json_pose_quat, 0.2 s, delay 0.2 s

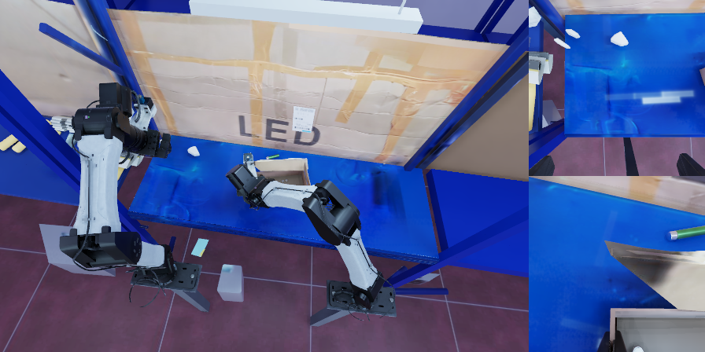R 366 89 55, 72 14 -68, 21 -98 2, 3. L 277 352 319, 46 0 -89, -3 -100 -1, 95. Camera -176 0 938, 54 4 -84, 11 -99 3
{"right": {"position": [0.366, 0.089, 0.055], "rotation": [0.033, -0.910, -0.102, -0.401], "gripper": 0.003}, "left": {"position": [0.277, 0.352, 0.319], "rotation": [0.002, -0.971, 0.016, -0.239], "gripper": 0.095}}

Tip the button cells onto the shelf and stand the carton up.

{"right": {"position": [0.373, 0.093, 0.086], "rotation": [0.044, -0.899, -0.092, -0.426], "gripper": 0.000}}
